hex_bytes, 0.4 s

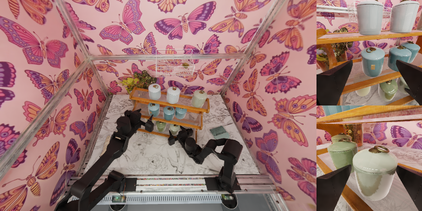R 118 727 371, -41 16 90, 91 0 41, 86. L -81 542 383, 49 16 86, 87 0 -50, 86. Camera 800, -1 77 63, 100 1 0

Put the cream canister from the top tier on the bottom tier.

92A8055848F27FB7C8000800800800800800800000
